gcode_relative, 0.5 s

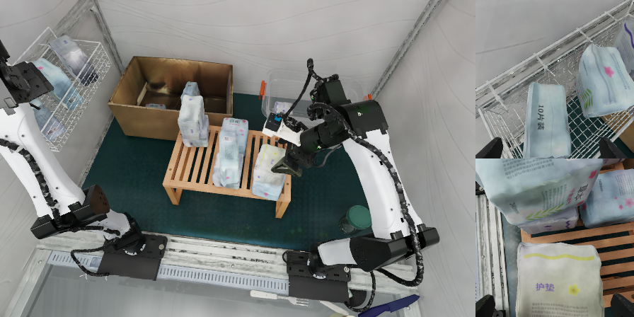R 207 -118 325, 8 60 -80, 99 -17 -3, 91. L 202 488 475, 50 63 -60, 78 -62 0, 79. Camera -167 -34 879, 53 3 -85, 11 -99 3

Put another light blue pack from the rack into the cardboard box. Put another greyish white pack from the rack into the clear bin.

T1 G91 G1 X0.1 Y3.5 Z-37.5 A-8.8 B1.1 C0.2 S91.8
T2 G91 G1 X12.9 Y21.1 Z-49.2 A-5.5 B4.6 C1.4 S78.0
